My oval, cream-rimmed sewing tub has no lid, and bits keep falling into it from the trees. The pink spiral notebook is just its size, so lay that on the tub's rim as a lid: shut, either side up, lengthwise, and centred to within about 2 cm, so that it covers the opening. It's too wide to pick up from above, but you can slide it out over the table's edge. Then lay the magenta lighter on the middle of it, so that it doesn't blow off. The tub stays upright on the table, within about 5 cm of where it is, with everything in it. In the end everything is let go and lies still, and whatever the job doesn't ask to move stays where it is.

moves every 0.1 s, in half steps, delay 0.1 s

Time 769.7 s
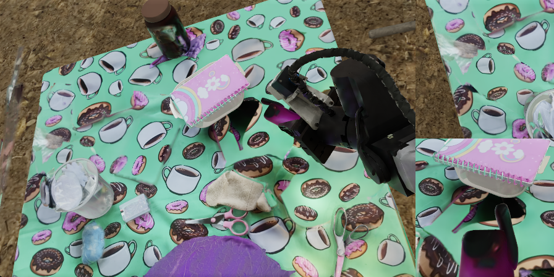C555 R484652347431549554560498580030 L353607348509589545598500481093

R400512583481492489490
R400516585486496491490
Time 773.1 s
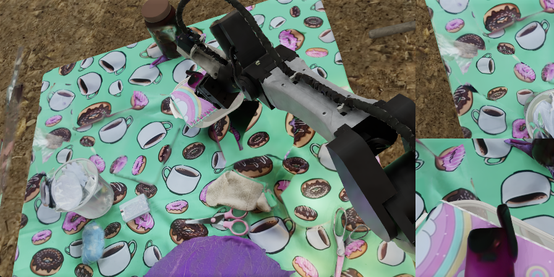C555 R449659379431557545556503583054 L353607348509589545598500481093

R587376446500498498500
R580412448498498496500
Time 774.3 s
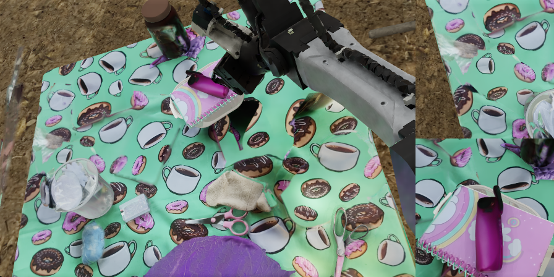C555 R462640369432559544556502583055 L353607348509589545598500481093

hold
R502508502
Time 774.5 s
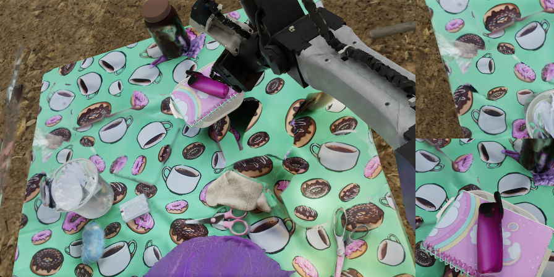C555 R462638369431558544555502583055 L353607348509589545598500481093

R502508504
R502508504
R500508502
R500508502
R500508502
R500506502
R500506502
R500506502
R500506502
R500506502
R500506502
R500506502
R500506500
R500506500
R500506500
R500504502
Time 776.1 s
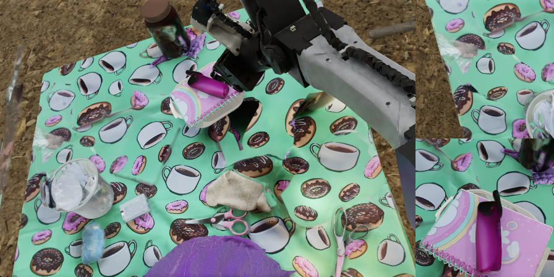C555 R463639369432558544555502583055 L353607348509589545598500481093

R500504502
hold
R498504502
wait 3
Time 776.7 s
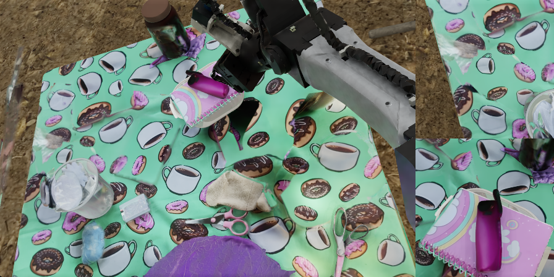C555 R463639369432558544555502583055 L353607348509589545598500481093

hold
hold
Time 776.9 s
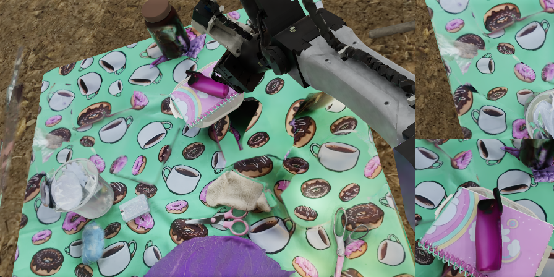C555 R463640369432558544555502583055 L353607348509589545598500481093

done
